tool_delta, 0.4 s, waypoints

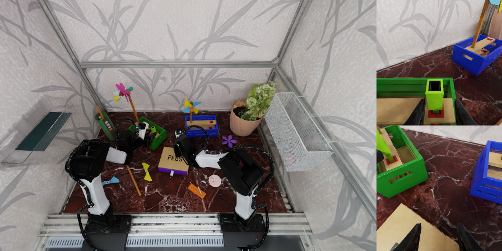R -54 781 515, -33 59 74, 92 3 39, 47. L -218 763 589, 57 22 79, 81 -1 -58, 35. Camera 878, 0 76 65, 100 0 0

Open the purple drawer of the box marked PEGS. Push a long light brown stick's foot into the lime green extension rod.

R422406416470465539495 L495510439528477473501
